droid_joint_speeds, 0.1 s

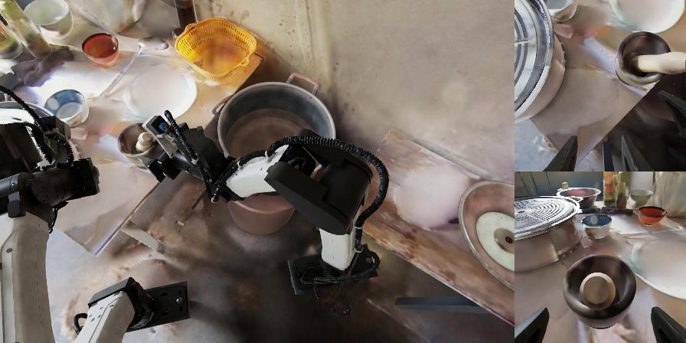R joints 46 110 51 42 -2 2, 355 149 119, 64 71 -29, 74 -68 -3, 93. L joints 15 60 54 -51 7 10, 267 280 186, 56 3 -83, 4 -100 0, 41. Camera -28 4 727, 40 -13 -91, -20 -98 5

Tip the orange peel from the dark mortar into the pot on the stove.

[-0.02, -0.70, -0.41, -0.14, -0.03, 0.02, 0.00, 0.00, 0.00, 0.00, 0.00, 0.00, 0.00, 0.56]
